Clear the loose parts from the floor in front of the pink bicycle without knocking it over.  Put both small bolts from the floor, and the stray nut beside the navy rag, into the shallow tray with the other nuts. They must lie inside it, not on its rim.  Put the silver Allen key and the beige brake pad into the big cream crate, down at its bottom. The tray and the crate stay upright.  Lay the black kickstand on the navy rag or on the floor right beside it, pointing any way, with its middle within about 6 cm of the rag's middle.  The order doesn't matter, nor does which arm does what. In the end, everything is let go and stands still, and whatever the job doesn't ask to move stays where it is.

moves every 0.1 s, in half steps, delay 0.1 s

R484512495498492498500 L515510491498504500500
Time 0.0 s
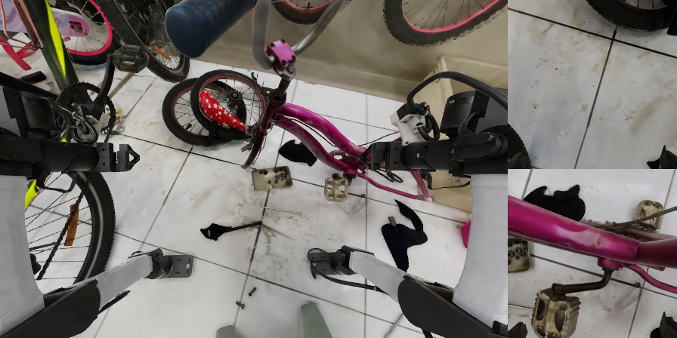C565 R592605308499588548600500503092 L416606307501589546600499501092

R467524490498482496500 L531518480494506500500
R449534486498472494494 L548524467494510502500
R437532482502466494494 L557520458496510504500
R432534481503462492488 L559520452496510506495
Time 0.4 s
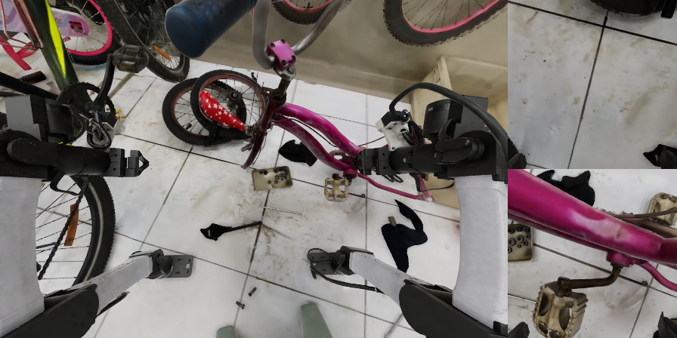C565 R587611306495590543599499512088 L422611304504591541600498495092

R432536481503462492490 L557524454496508506495
R432538481501462492486 L555528454494508506492
R434540481501462492490 L555528454494506504494
R434540481501464492486 L553528456494504504491
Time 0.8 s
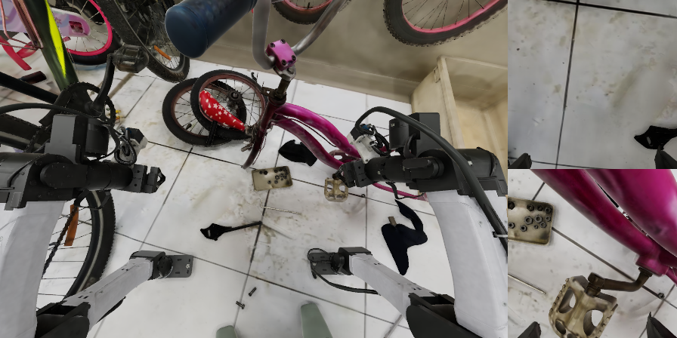C565 R575619303489591540594496533070 L434617296506593536599500485083

R436540480501464492490 L553530456494504504494
R436538480501464492486 L551530456494504504491
R436540480501464492490 L551528456496502504494
R436542480503464492486 L551526456496502504491
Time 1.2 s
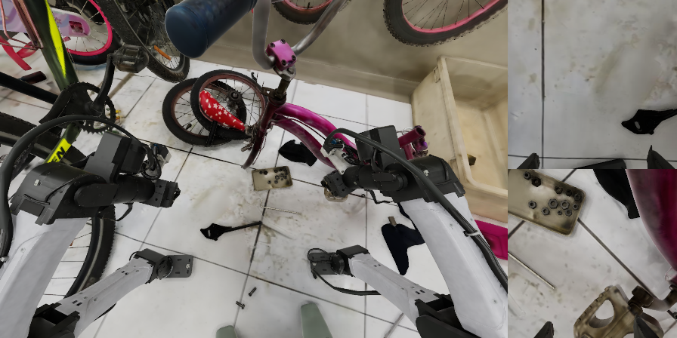C565 R564628300485593535585494553052 L445624289506596529597501476072

R438542480503464492490 L551526456496502504493
R440544478504466494487 L551526456496502504491
R442546480504466494491 L551526454496502504494
R444550478502466494495 L551528454494502504491
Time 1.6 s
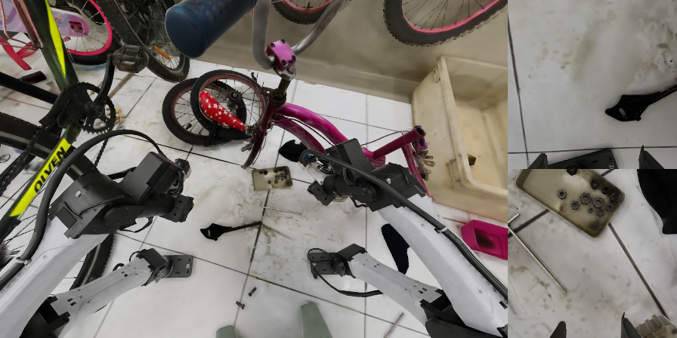C565 R554637297482593531572491569034 L455629280506597523595502468060

R444552478502466494500 L551530456494502504493
R448558480500466494500 L549532456494502504491
R450562477500466494500 L551532454496502502494
R454566477500464494500 L549530452496502500491
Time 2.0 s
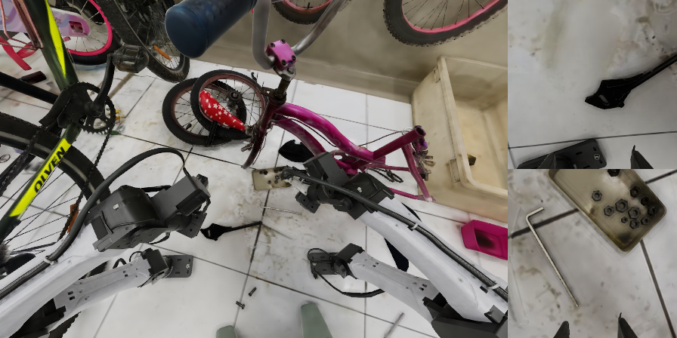C565 R545646293479594528557489581032 L464635271504598517592503461048

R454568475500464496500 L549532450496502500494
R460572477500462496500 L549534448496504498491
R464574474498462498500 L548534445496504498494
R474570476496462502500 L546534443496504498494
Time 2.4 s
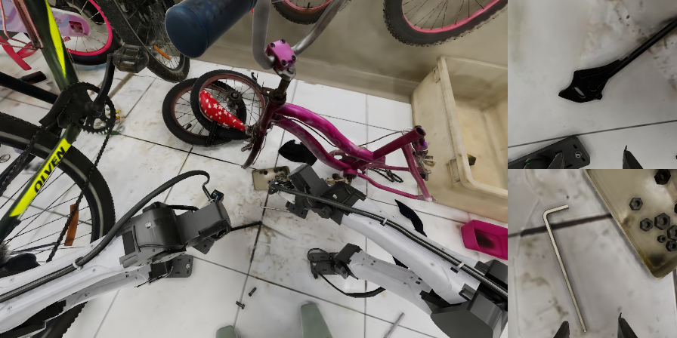C565 R539659291477594524542487590032 L473640262505599514589502455037

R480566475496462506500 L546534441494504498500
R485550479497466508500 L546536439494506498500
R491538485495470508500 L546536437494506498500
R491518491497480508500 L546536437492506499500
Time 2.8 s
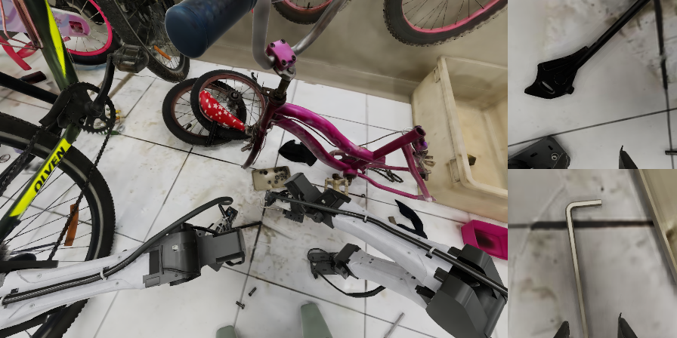C565 R536669288473594519526488596032 L480646253506599512586501448033

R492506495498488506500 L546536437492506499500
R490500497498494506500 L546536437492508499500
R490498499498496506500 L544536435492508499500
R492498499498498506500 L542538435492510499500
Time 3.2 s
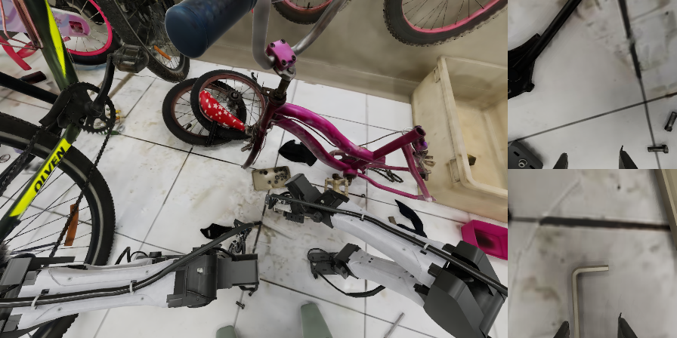C565 R536671287471594517520489597032 L489653243507599508582499443033

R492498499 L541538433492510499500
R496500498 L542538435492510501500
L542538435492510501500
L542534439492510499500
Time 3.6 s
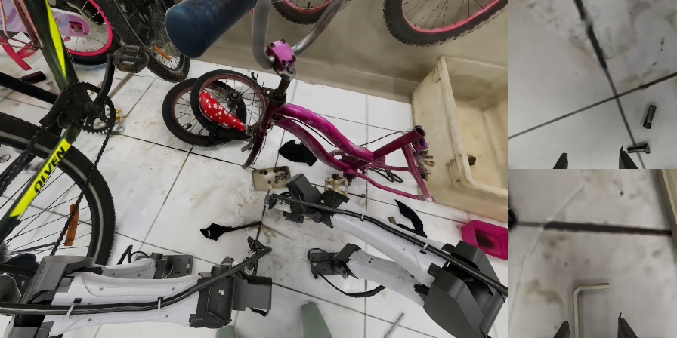C565 R535671287469594516519490598032 L496660233507600505577497437033

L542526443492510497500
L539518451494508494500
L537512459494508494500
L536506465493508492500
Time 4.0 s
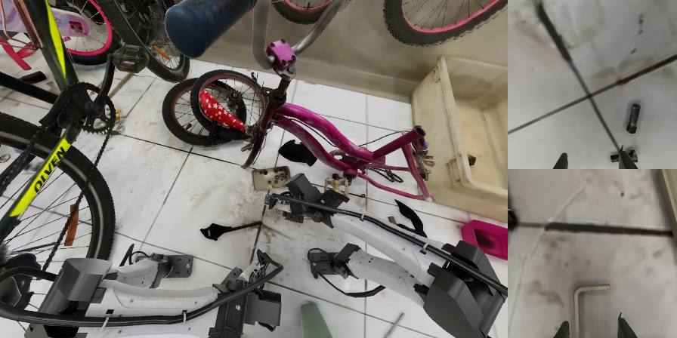C565 R535671287468593516519490598032 L499667225506600502573497432033

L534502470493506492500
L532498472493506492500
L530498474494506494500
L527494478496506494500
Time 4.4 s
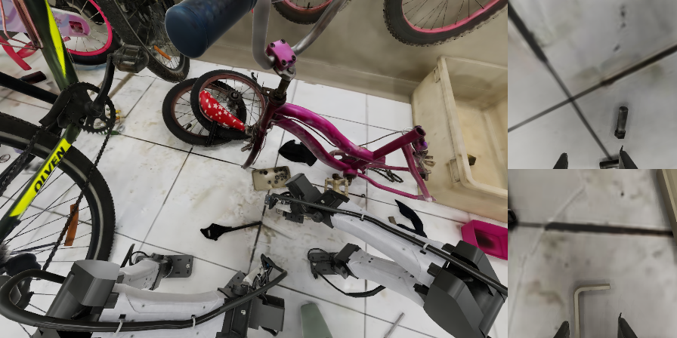C565 R535671287468593516519490598032 L502670223506600500572496431033

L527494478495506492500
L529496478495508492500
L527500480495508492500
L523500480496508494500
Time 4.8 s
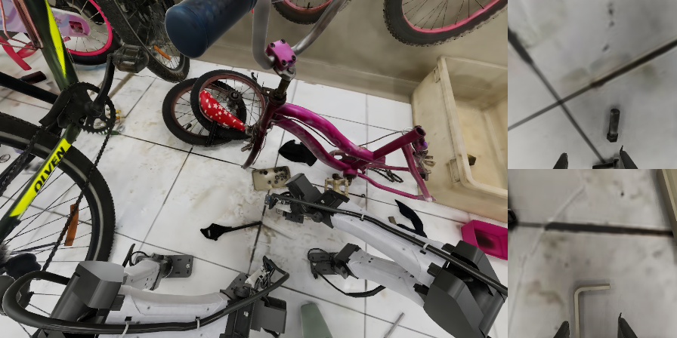C565 R535671287468593516519490598032 L503671221507600499571495430033

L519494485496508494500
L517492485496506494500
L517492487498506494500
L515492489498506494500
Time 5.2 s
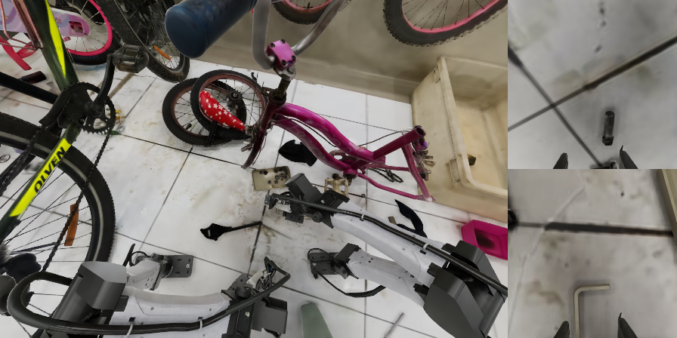C565 R535671287468593516519490598032 L504672220507600498570494429033

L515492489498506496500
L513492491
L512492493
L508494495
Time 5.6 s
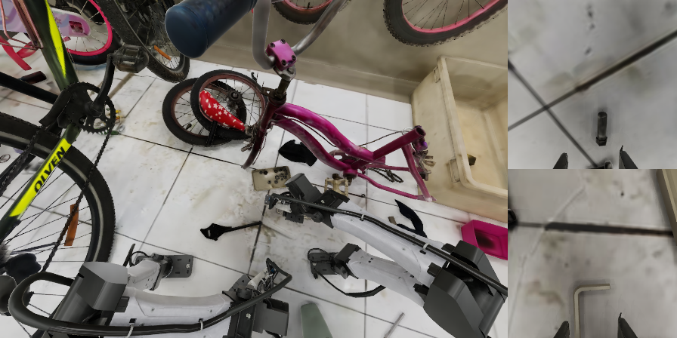C565 R535671287468593516519490598032 L505671220509600498569492428033

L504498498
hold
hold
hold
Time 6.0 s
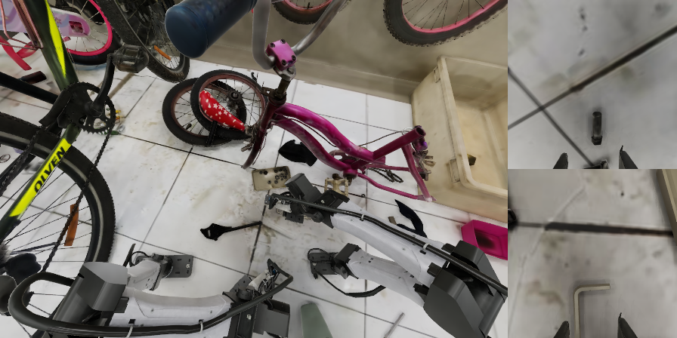C565 R535671287468593516519490598032 L506671219509600497568492427033

R514500493499502492500
R525500486497502484500
R525498488499502484500
R520494495501504488500
R518492497503504488500
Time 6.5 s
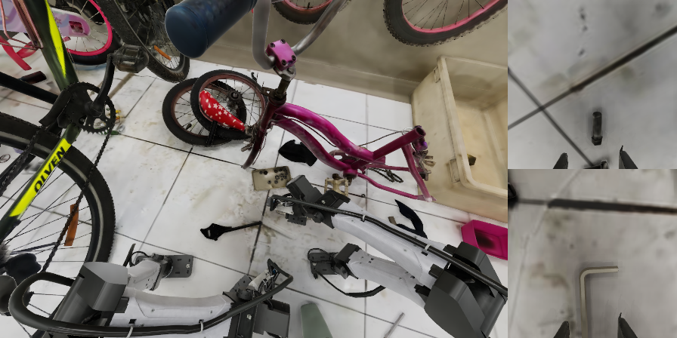C565 R539672285475596514520491598032 L506671219509600497568492427033

R516492495503504488500
R514492495503502490500
R508492495503502492500
R508492493501502492500
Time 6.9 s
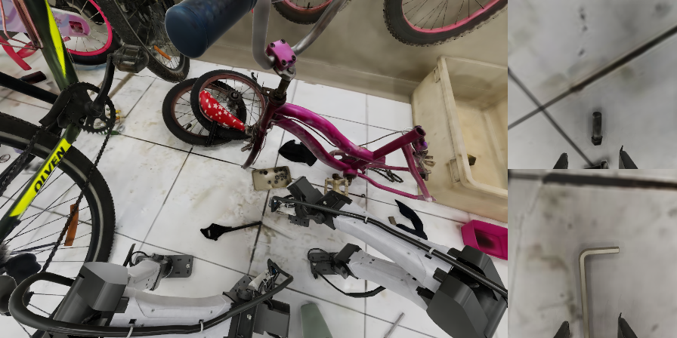C565 R543672284481597514521490597031 L506671219509600497568492427033

R509494491501502490500
R508492493501500492500
R502492498504500494500
R498492500
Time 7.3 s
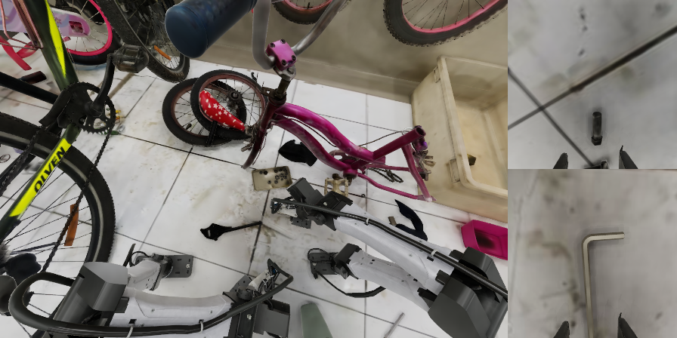C565 R545672282485598513522490597031 L506671219509600497568492427033

R496492500
R494492500
R494492498
R494492498
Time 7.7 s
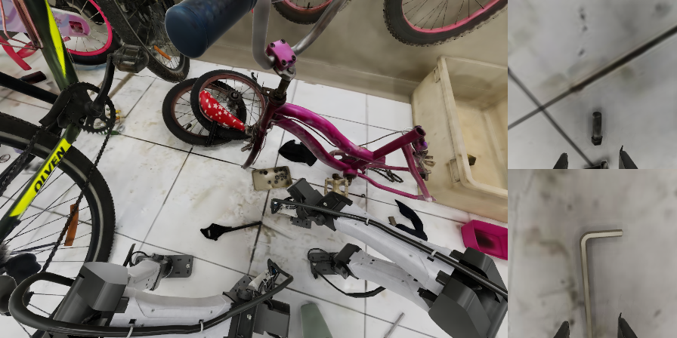C565 R545672282486598514522489597031 L506671219509600497568492427033

R494492502
R494492504
R494492504
R494492504
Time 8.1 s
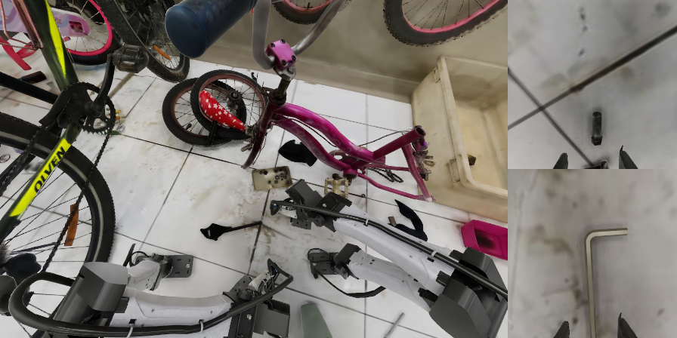C565 R545672281487598514521489597031 L506671219509600497568492427033

R494492506
R496494504
hold
hold
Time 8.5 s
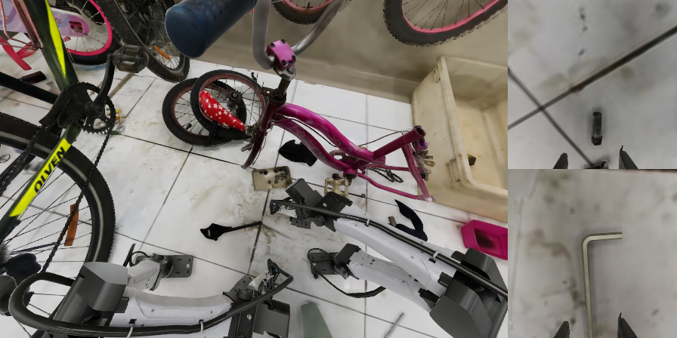C565 R545671282486598515521488597031 L506671219509600497568492427033

hold
R500514500494500496500 L502512496500498504500
R500528498487498491500 L504526494503498508500
R500538498483498487500 L504534494503498510500
R502540496483498487500 L504534496503498510500
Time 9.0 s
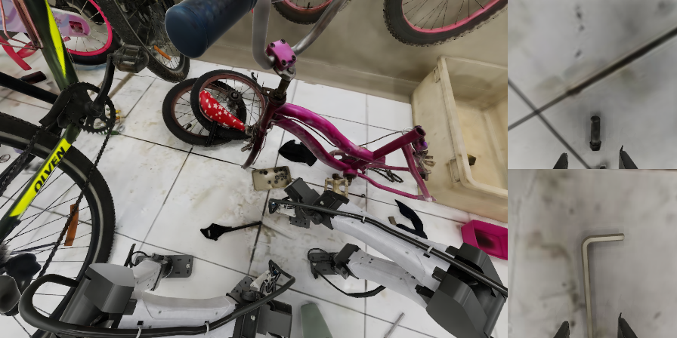C565 R545673282489599512521491597031 L506673219506600498568494427033

R500528498489498493500 L504520498
R500524498491496493500 L504516498
R500522498492496495500 L504514498500498502500
R500526498491496493500 L500518500
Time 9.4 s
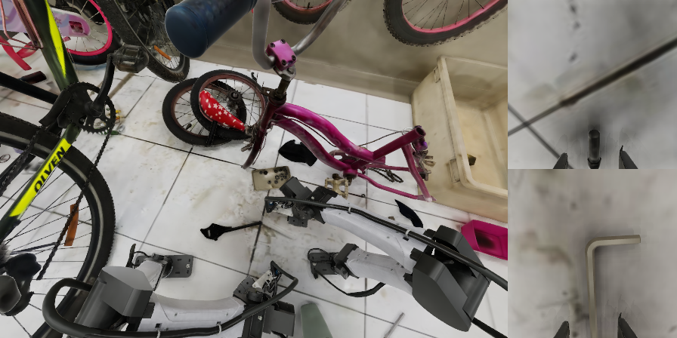C565 R545677282494600506521495598031 L506677218503600498568497427033

R500520498494496494500 L498516500500498506500
R498520500494496494500 L500514500
R498522500492496495500 L500516500500498504500
R498524500492496495500 L500516500502498504500
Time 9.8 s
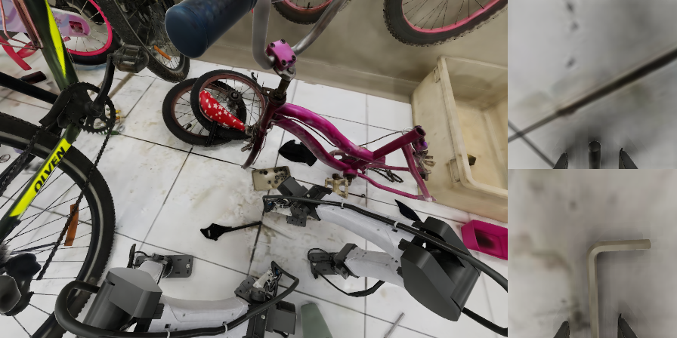C565 R545679282497600503521498598031 L506680218500600499568499427033

R500522498494496496500 L500514502
R504520494494496496500 L496514502
R505520492494496496500 L494514502
R505520492494496496500 L494514502
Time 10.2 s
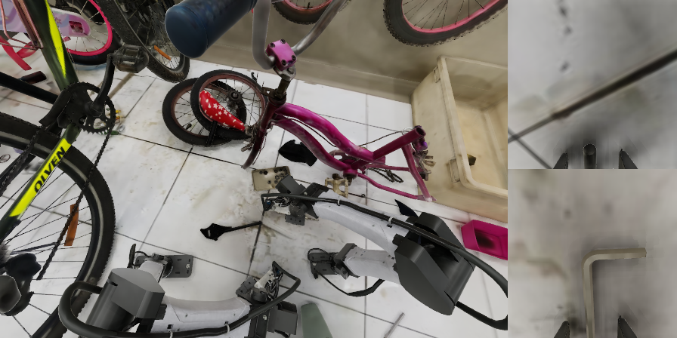C565 R544679282498600502520499598031 L507680218500600499568499427033

R505520492494496496500 L492514503
R505520492494496496500 L494514502
R505520492494496496500 L492514503
R505520492494496496500 L494514502
R505516492494496496500 L492514503
R505512492494496496500 L492514503
R504512494494496496468 L492514503500498504467
R504512494494496496468 L492514503500498504467
R505512492494496496491 L490514503500498506490
R506512494496496496495 L492514503500498504491
